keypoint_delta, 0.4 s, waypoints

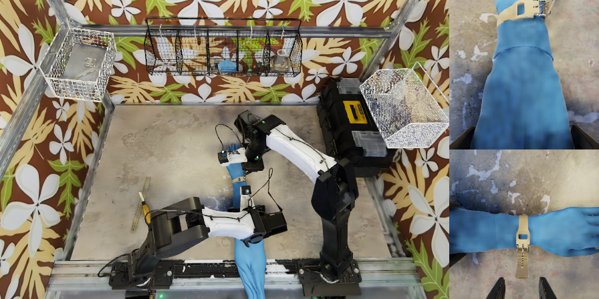R 85 813 443, -19 98 -2, -12 0 99, 29. L 81 912 329, -8 73 68, 99 2 11, 83. Camera 943, 1 84 54, 100 -1 0

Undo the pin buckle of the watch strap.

R522517503469492492467492500 L500500500460499496540501504
